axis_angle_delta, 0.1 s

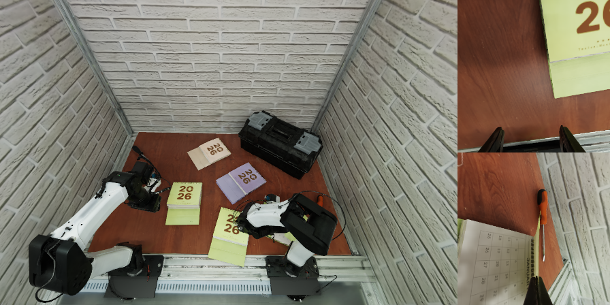R 157 -305 86, 37 -81 -46, -24 -56 79, 2. L 195 267 115, 8 -2 -100, -18 -98 1, 53. Camera -130 -50 876, 63 0 -77, 0 -100 1

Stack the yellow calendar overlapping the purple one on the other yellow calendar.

right position: 1.6 0.2 1.4; rotation: 0.02 0.09 1.00 6.0; gripper: 0.0
left position: 0.0 0.0 0.0; gripper: 5.4
